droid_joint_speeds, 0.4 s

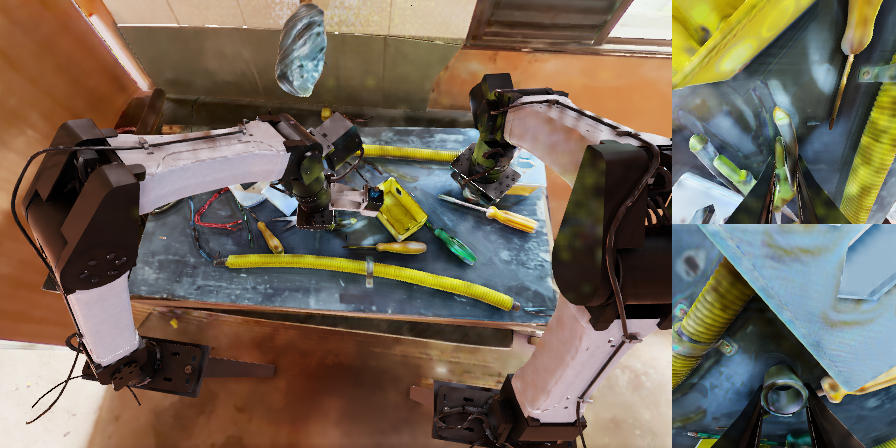R joints 8 118 83 -52 6 48, 391 -259 26, 7 -9 -99, -64 -76 2, 42. L joints -40 120 86 -51 7 44, 297 21 21, -2 -14 -99, -100 -9 3, 21. Camera 30 -72 638, 39 11 -91, 14 -99 -6

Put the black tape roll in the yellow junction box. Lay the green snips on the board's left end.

[0.60, -0.11, 0.11, -0.28, 0.04, 0.78, 0.68, 0.52, -0.56, -0.44, -0.17, 0.04, 0.54, 0.89]
